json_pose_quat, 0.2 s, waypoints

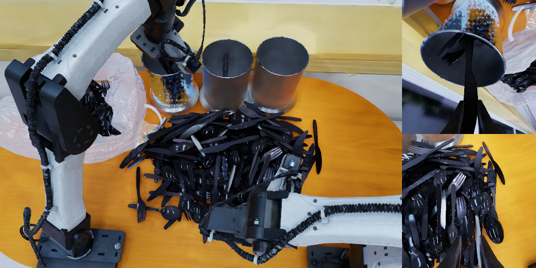R 130 -129 96, 63 -23 -75, -34 -94 0, 24. L 429 162 225, 40 24 -88, -79 58 -20, 17. Camera -67 0 729, 46 7 -88, 8 -100 -3
{"right": {"position": [0.130, -0.129, 0.096], "rotation": [0.062, 0.920, -0.162, 0.351], "gripper": 0.024}, "left": {"position": [0.429, 0.162, 0.225], "rotation": [0.241, -0.458, 0.856, 0.014], "gripper": 0.017}}

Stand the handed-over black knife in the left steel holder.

{"right": {"rotation": [0.064, 0.921, -0.159, 0.351], "gripper": 0.023}, "left": {"position": [0.433, 0.150, 0.171], "rotation": [0.216, -0.392, 0.889, 0.095], "gripper": 0.012}}
